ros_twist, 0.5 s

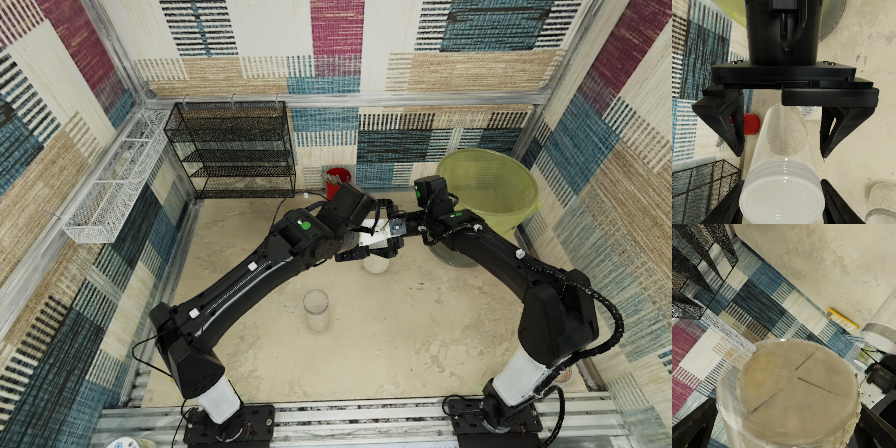R 364 -17 257, 13 92 -36, -79 -13 -61, 94. L 319 1 309, 60 -34 -72, -79 -13 -60, 55. Camera -120 56 885, 63 -1 -78, -3 -100 -1

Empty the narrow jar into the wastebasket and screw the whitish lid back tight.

right_twist: {linear: {x: 0.001, y: 0.001, z: 0.000}, angular: {x: 0.00, y: 0.00, z: 0.00}}
right_gripper: {position: 0.094}
left_twist: {linear: {x: 0.000, y: 0.000, z: 0.004}, angular: {x: -0.01, y: -0.01, z: 0.01}}
left_gripper: {position: 0.014}
